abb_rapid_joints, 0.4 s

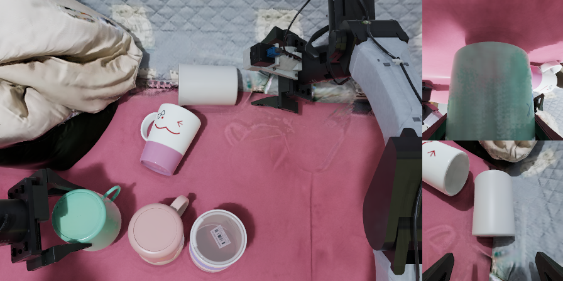R joints 6 139 117 -51 -50 -90, 506 -68 97, 10 78 -62, 95 10 28, 91. L joints 14 71 39 -51 45 -94, 221 182 131, 26 -67 -70, 95 29 7, 80. Camera 108 -23 744, 38 4 -92, 9 -100 0
T_ROB_R: MoveAbsJ [6.0,139.4,116.8,-50.9,-49.9,-89.8], vmax, fine, tool0;
T_ROB_R: g_MoveTo 91.4;
T_ROB_L: MoveAbsJ [14.0,71.1,39.4,-51.2,45.4,-94.3], vmax, fine, tool0;
T_ROB_L: g_MoveTo 79.9;

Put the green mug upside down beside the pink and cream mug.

T_ROB_R: g_MoveTo 92.2;
T_ROB_L: MoveAbsJ [14.1,71.1,37.7,-51.3,45.5,-98.0], vmax, fine, tool0;
T_ROB_L: g_MoveTo 38.9;
